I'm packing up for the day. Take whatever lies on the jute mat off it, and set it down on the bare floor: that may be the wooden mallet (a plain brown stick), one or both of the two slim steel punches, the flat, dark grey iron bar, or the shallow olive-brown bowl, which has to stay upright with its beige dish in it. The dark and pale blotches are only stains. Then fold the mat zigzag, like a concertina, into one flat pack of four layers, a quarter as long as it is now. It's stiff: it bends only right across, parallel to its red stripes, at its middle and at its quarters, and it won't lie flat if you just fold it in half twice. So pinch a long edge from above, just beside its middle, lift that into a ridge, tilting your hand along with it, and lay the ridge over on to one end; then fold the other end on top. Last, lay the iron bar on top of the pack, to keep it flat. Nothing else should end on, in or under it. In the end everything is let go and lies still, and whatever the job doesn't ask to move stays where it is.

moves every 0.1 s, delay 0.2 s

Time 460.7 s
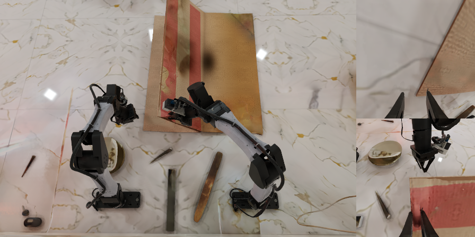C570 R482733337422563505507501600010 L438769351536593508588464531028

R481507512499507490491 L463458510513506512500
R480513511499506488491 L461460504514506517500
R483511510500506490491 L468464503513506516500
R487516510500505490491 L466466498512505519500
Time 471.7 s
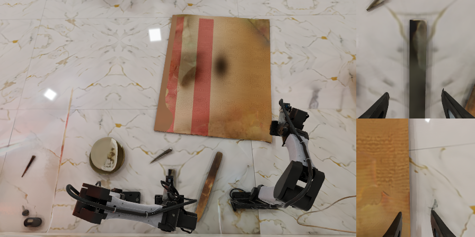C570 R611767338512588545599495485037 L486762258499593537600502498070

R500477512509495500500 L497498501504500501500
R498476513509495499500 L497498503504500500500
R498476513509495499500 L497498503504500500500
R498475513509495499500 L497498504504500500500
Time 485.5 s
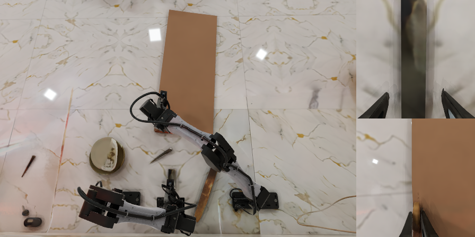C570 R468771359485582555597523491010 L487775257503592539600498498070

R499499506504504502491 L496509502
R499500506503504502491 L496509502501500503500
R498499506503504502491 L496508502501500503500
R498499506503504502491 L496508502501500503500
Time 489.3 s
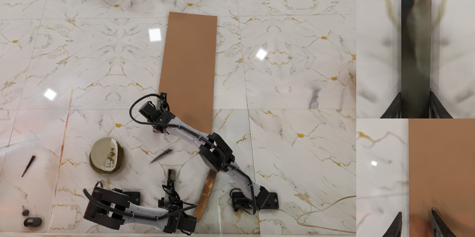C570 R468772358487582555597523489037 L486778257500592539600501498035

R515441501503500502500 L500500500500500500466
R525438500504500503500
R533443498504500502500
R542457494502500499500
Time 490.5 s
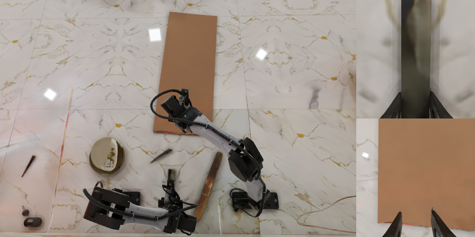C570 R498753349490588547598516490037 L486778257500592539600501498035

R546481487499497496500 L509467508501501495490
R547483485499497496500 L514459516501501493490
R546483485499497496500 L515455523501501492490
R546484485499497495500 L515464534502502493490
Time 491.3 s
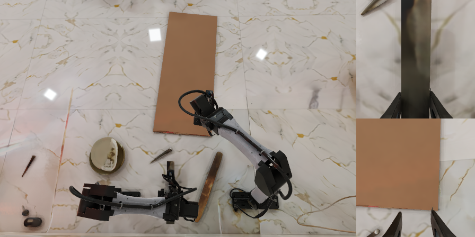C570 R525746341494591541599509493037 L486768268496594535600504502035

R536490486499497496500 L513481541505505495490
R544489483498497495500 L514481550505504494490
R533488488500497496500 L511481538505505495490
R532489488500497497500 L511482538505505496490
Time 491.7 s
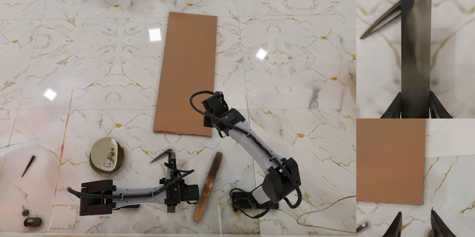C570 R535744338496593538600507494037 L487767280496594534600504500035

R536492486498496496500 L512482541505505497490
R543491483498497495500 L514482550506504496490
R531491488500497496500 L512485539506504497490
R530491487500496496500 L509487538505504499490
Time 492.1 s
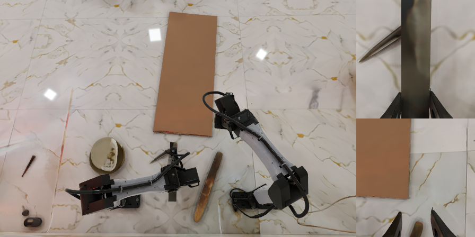C570 R546742335498594535600504495037 L490766291499594535600501499035

R535492485498496496500 L510487541504504499490
R543492482497496495500 L512486551505503498490
R531492487499496496500 L511485539505503498490
R516495490500496497500 L510486539505504498490
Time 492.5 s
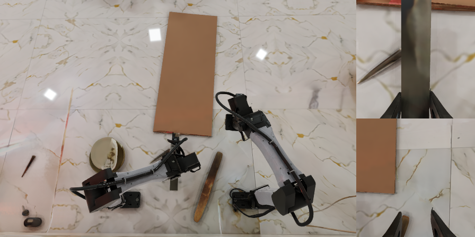C570 R557739332500595532600501496037 L491766302499594534600502497035

R506498492500497498500 L511486542505504498490
R505499493 L511485551505503497490
R506498493 L509484540506502498490
R506498493 L509483540506503498490
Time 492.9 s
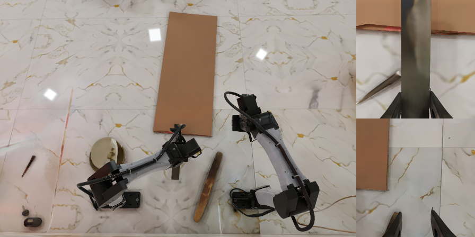C570 R559738332500595533600500499037 L493766313499594534600502496035

R505498495 L511483543505503498490
R503499498 L511483553505502497490
R502500499 L507483542506502498490
R502501499 L507483540506502498490
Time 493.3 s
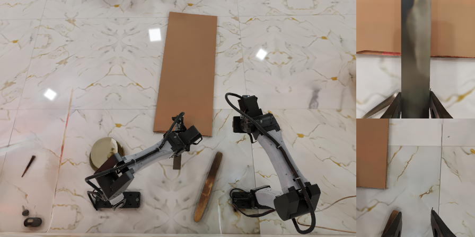C570 R560738330500594533600500500037 L495766324500594534600502494035

L509483543505503498490
L510482552505502497490
L506482541506501498490
L505482540506501498490
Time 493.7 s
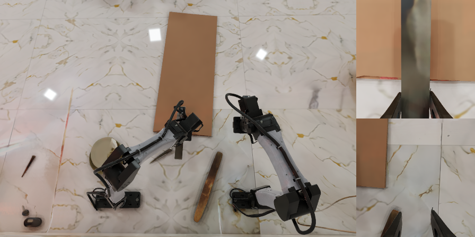C570 R561738330500595532600500499037 L498766336501594533600501493035

L508481542505502498490
L509481552506502498490
L505481542506501498490
L504481541506501498490
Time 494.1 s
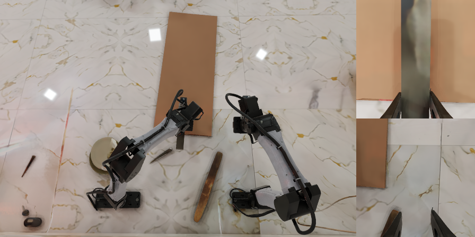C570 R561738330501595532600500499037 L500767347501594533600501492035

L506480543505502498490
L509480552506502497490
L505480541506501498490
L503486537506501498490
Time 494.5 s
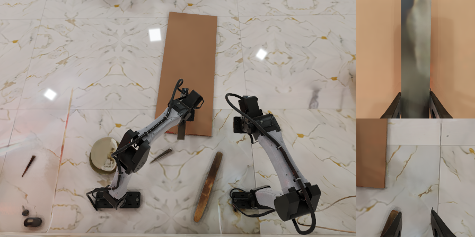C570 R561738330501595532600499499037 L501767359502594533600501491035

L504491533506501498490
L505492531506501497490
L501496523505500498490
L501495517506500498490
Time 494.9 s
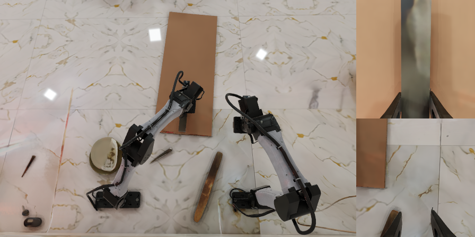C570 R561738330501595532600499499037 L502771367502594533599502490035

L502493515507500497490
L501489512506500497490
L497494507504500499490
L496497505503500500490
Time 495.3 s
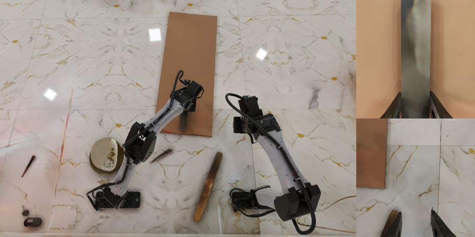C570 R561738330501595532600499499037 L504773369504594535599500490035

L496497506503499500490
L496497506504499499490
L496500506503499500490
L494501504
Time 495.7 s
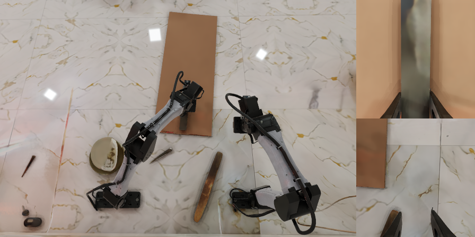C570 R561738330501595532600499499037 L504775370504593536599500489035

L494500503
L494500503
L494500503
L494500503
L494500503
L494500503
L494499502
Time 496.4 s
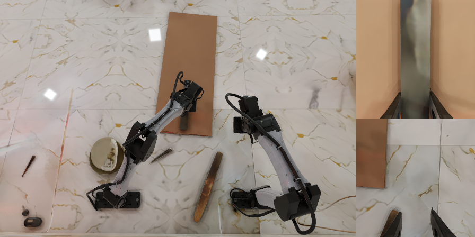C570 R561738330501595532600499499037 L504775370505593537599499489035

L494499502
L494499502
L495498501
L497498500
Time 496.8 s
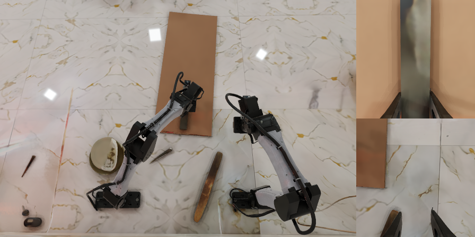C570 R561738330501595532600499499037 L504776371504593537599500489035

L498498500
L498498499
L499498499
L499498499
L499498500
L499498500
L500498499
L500498500
L501498500
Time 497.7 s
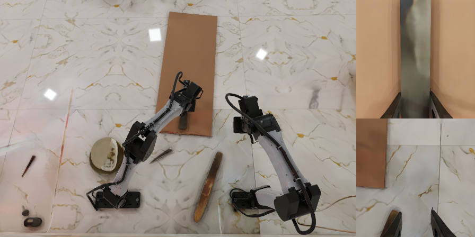C570 R561738330501595532600499499037 L503776371503593538599501490035

L501498499
L501498500501500499524
L501498500500500499524
L502498500500500499520
L503499500
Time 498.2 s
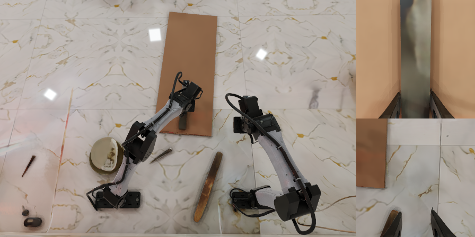C570 R561738330501595532600499499037 L502776371503593537600501490056

L505498500
L505499500
L505487500
L505476500
L506455502502501498500
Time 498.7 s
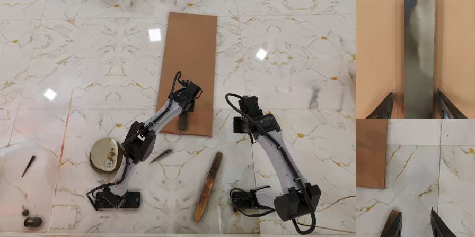C570 R561738330501595532600499499037 L501776370502593536600502491057

L508438504504501497500
L506430501505501496500
L504427498505501495500
L502440495505501496500
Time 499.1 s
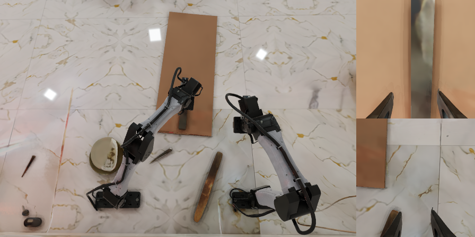C570 R561738330501595532600499499037 L500763369500594534600503491057

L502455495504501496500
L503475497502501498500
L504488499
L506495501
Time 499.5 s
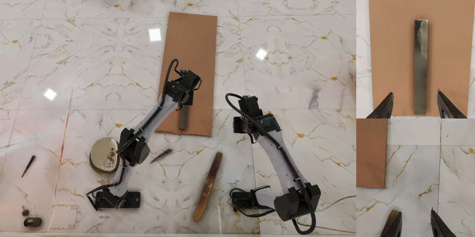C570 R561738330501595532600499499037 L499747367502593537600502491057

L506498500
L505498500
L505499500
L504501500
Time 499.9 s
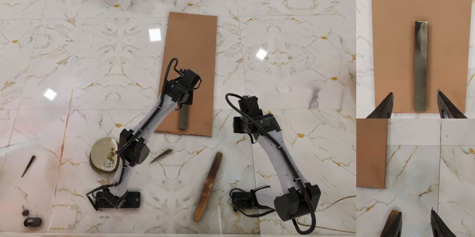C570 R561738330501595532600499499037 L499745367503593537600501491057

L503501501
L503501501
L502503500
L501506499
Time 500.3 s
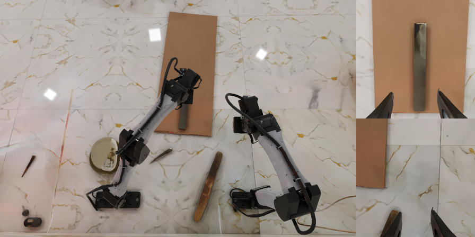C570 R561738330501595532600499499037 L499744368504592539600500491057

L501506499
L501506499
L501506499
L501505499
L501506499
L501505499
L500504499
hold
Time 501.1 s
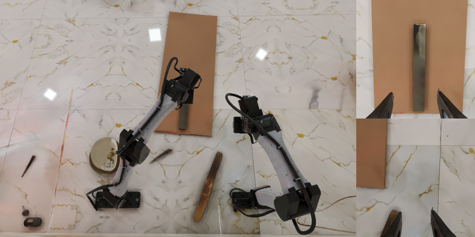C570 R561738330501595532600499499037 L499745368503592538600500491057

hold
hold
hold
hold
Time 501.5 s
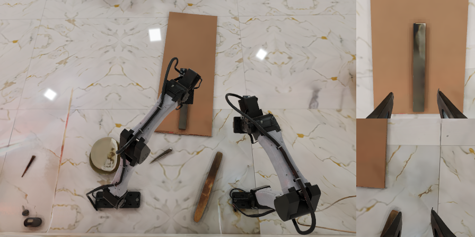C570 R561738330501595532600499499037 L500745368503593538600500490057

done
